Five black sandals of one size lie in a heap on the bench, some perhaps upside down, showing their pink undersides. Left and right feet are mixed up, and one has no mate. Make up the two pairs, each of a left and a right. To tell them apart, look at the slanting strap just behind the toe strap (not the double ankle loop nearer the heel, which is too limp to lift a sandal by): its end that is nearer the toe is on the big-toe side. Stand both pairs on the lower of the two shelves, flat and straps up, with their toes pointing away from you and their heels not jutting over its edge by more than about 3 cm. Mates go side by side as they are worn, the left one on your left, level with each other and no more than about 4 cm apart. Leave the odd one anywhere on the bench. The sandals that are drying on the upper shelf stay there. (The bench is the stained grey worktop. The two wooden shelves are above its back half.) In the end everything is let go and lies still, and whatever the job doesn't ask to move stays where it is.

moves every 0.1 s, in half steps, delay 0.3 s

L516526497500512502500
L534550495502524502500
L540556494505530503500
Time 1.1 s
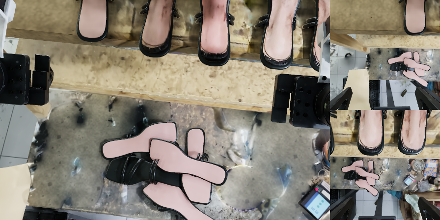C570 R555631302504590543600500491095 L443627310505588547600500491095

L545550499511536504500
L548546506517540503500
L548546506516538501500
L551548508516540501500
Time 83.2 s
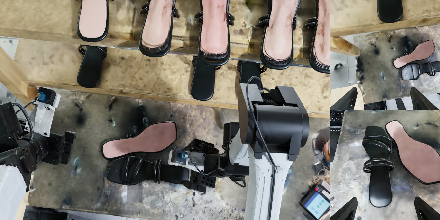C570 R510749298432573512515497599084 L438697308514584553596501474080

R485512479495490503500 L502496500
R489506478493494504500
R492502479493496504500
R493502479493498504500
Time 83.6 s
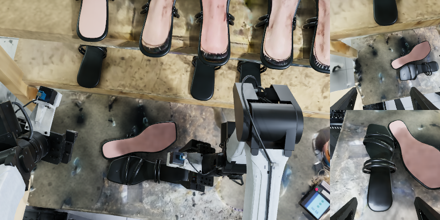C570 R509751298432572510510496599084 L439696308516583554596499472080

R492502479493498504500
R492502479493498504500
R494504481493498504500
R495502485495498503500
R498502490
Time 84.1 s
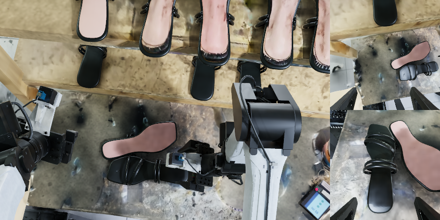C570 R508751298431572509509496600084 L439696308516583554596499472080

R499500496
hold
hold
hold
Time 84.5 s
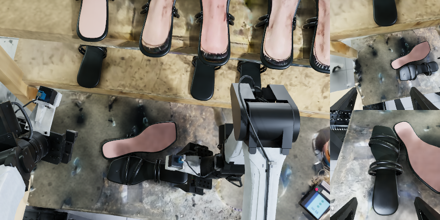C570 R507752296430571506508499600084 L439696308516583554596499472080

R491526508502502500500
R483550516504504499500
R479562515
R481556516504504499500
R488540523506504499500
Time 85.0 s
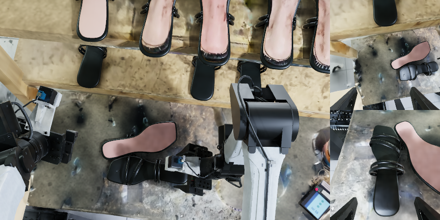C570 R507754295430571506508500600084 L439696308516583554596499472080

R491532524506504499500
R494524520506504499500
R495520513
R497514513
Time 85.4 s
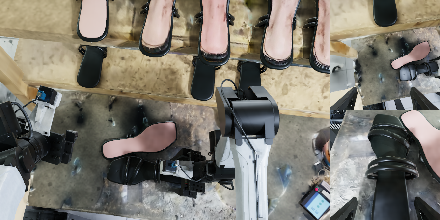C570 R504763295430571505507500600084 L439696308516583554596499472080

R497510515
R499506516
R499504516
R501502516503502497460
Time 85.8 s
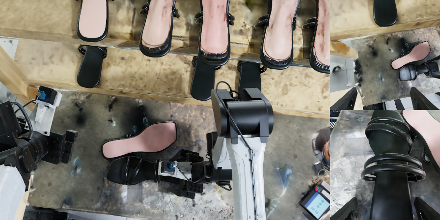C570 R503766295429571505507500600084 L439696309516582554596500472080

R501502514503502497460
R501502514503502497460
R502502512502502498460
R502502512502502498460
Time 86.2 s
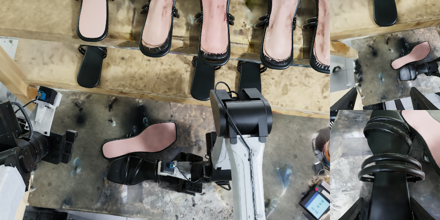C570 R502767295429571505507500600058 L439696308516582554596500472080

R502502510502502498460
R503478505
R503454505
R502418510
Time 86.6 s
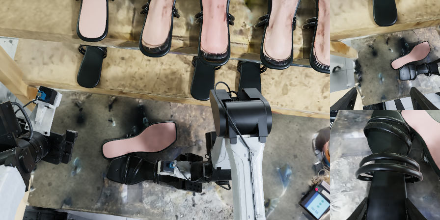C570 R502767295429570505507500600051 L439696308516582554596500472080

R499390515
R496410519507500503490
R495446515
R496480501
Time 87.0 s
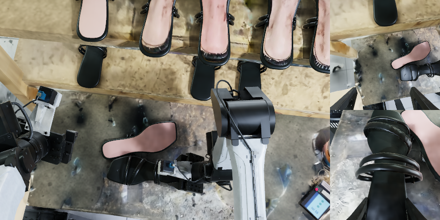C570 R503761295431572505508501600051 L439696308516583554596500472080

R496490491
R496490493
R496488499
R497488503
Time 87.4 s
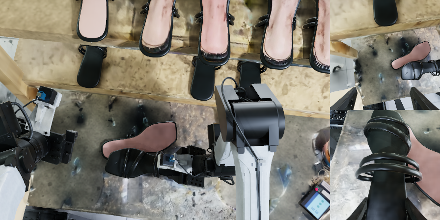C570 R503753297431572508509497600051 L439696308516583554596500472080

R495488507
R496490509
R495492507
R497494505
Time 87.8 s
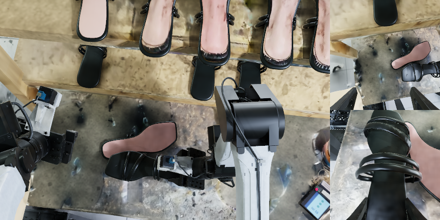C570 R503753296431573506509499600051 L439696308516583554596500472080

R497496503
R497496503
R498496502
hold
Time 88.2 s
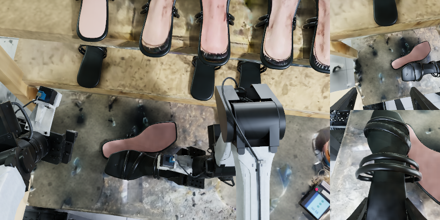C570 R503753296431572507509499600051 L439696308516583554596500472080

hold
hold
hold
hold
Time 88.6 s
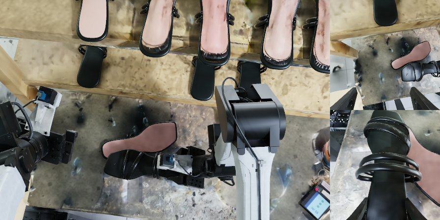C570 R502752297430571507508498600051 L439696308516583554596500472080

R502456502500514498490
R503412503499530496490
R505378505499542494490
R508374519502550491490
R515386521502556491490
R519396521500560492490
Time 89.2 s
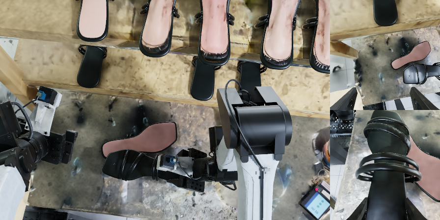C570 R502743293430571510514501599051 L439696308516583554596500472080

R521402520501562496490
R521406522502564500490
R521416520500564502490
R520426518498566502490
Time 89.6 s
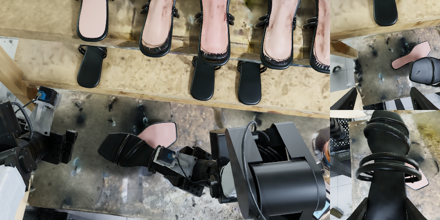C570 R502721293434570527536497593051 L439696308516583554596500472080

R517442521494568501490
R517454523492570500490
R514472528489572494490
R515480532490576490490
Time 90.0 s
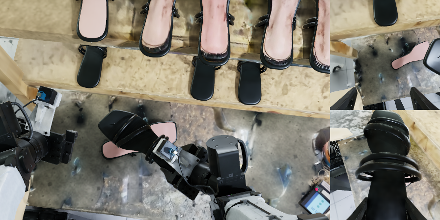C570 R501704294440566546557495582051 L439696308516583554596500472080

R510480545496578489490
R505466562506582489490
R495454583517582494490
R489452592522582497490
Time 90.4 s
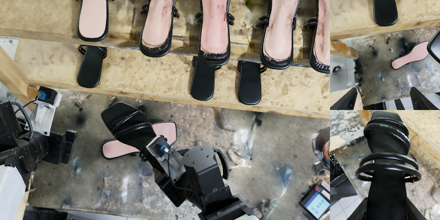C570 R498701291452571552573500568051 L439696308516583554596500472080

R488460607525582503490
R482462618526582507490
R493462602528566508490
R489464604531558510490
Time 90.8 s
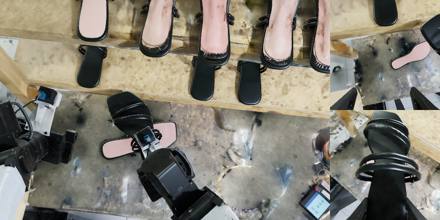C570 R492700295470575559588497548051 L439696308516583554596500472080

R486468607531552510490
R473474622531550510490
R468472627532546507490
R468468627534544505490
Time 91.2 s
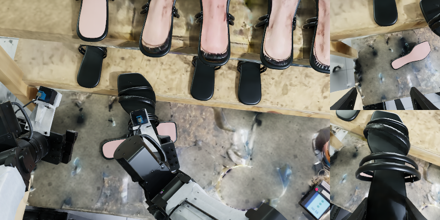C570 R489701305485575565597497526051 L439696308516583554596500472080

R471470625533540503490
R492472626531534500490
R517476627526530499490
R529474610524526497490
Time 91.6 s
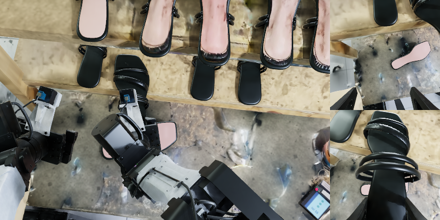C570 R480703318492572569599499513051 L439696308516583554596500472080

R528474604523520495490
R518474594522514495490
R514476593522512495490
R512478585520510496490
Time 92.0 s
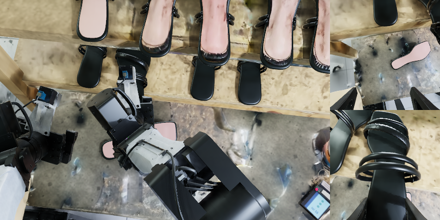C570 R480704332497570571600500504051 L439696308516583554596500472080

R516484574516512497490
R514488565512510498490
R512490557509510496490
R515494552507512494490
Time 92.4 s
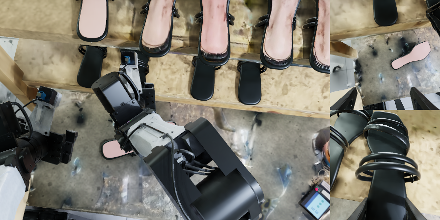C570 R481704340497569572600500504051 L439696308516583554596500472080

R516496548507512494490
R518496545507512494490
R518498539511512494490
R518502535511512494490
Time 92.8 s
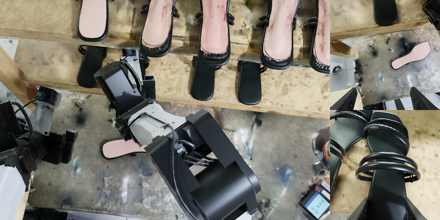C570 R480704344496571570600502505051 L439696308516583554596500472080

R517502533513512493490
R517502533513512493490
R517500533513512493490
R517500531513512493490
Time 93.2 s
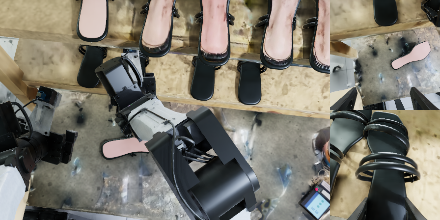C570 R480705346495572569600502504051 L439696308516583554596500472080

R517500531513512493490
R517500531513512493490
R518500527511512494490
R518498519507510494490
R519496510505508495490
R516496507503506495490
R513496503503506495490
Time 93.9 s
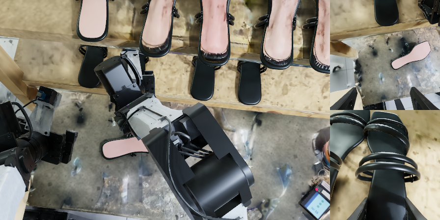C570 R480706348497570572600502503051 L439696308516583554596500472080

R504494501
R500494500
R496494499
R494494499
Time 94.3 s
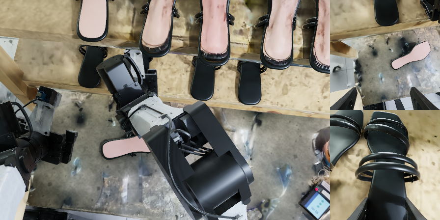C570 R483706350501569572600499499051 L439696308516583554596500472080

R494494499
R494494499
R496494501
R496494501
R496496501
R496494501
R498494502500500502532
R498494502500498502532
R498496500500498502527
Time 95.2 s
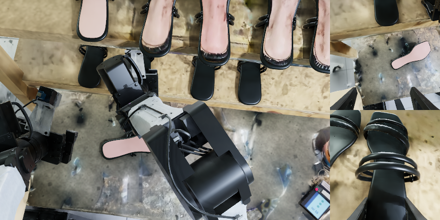C570 R483706350502569573600498499051 L439696308516583554596500472080

hold
R497500497
hold
R495492468
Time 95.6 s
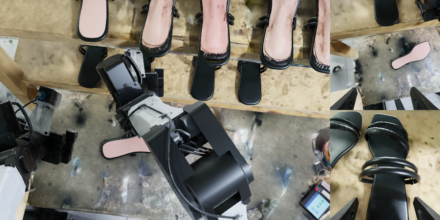C570 R483705350502568573600499499081 L439696308516583554596500472080

R491482440
R493478430
R489482420
R494496415
R502510405495506497500
R502504405495506497500
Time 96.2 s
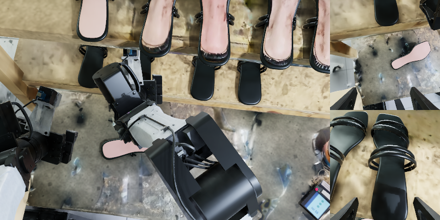C570 R481701343499568574600500501081 L439696308516583554596500472080

R504494411497508497500
R510490422497508497500
R515498446497508495500
R520508451494508493500
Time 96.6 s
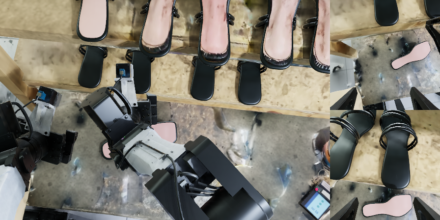C570 R478699330498568574600501503081 L439696308516583554596500472080

R521514453494508491500
R520516449494506491500
R517512455494506493500
R521510463496506493500
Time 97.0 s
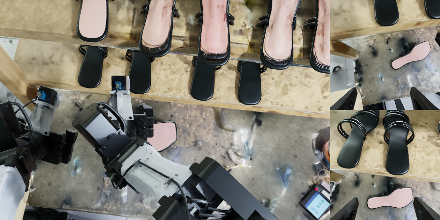C570 R477696322497567574600502502081 L439696308516583554596500472080

R520512467496506493500
R520514467496506491500
R518514468496506491500
R520512469496506491500
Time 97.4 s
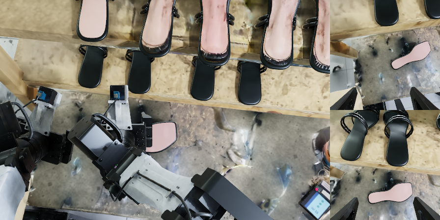C570 R476695317497567574600503501081 L439696308516583554596500472080

R523514473496504491500
R524514479496504491500
R523516483496504491500
R519516486496504491500
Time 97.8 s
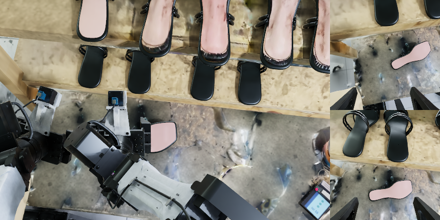C570 R476694314498567574600503501081 L439696308516583554596500472080

R519516486496504491500
R519516486496504491500
R518514488496502493500
R513510493497502495500
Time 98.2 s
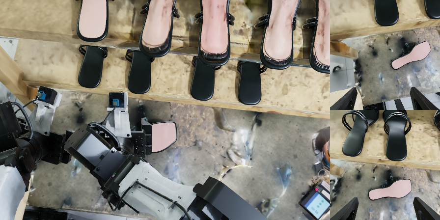C570 R476694313498567574600502500081 L439696308516583554596500472080

R507506496
hold
hold
hold
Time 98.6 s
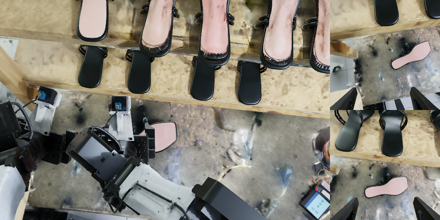C570 R479696312501569573600499499081 L439696308516583554596500472080

hold
hold
hold
hold
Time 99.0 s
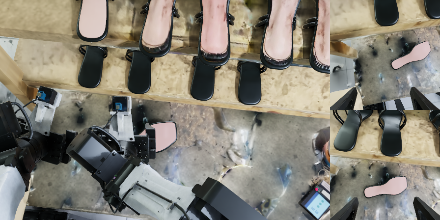C570 R479696312502569573600499499081 L439696308516583554596500472080

hold
hold
hold
hold
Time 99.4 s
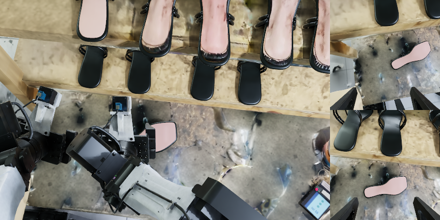C570 R479696312502569573600499499081 L439696308516583554596500472080

hold
hold
hold
hold
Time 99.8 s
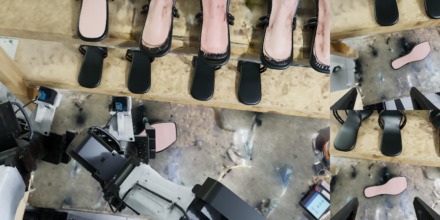C570 R479696312502569573600499499081 L439696308516583554596500472080

done
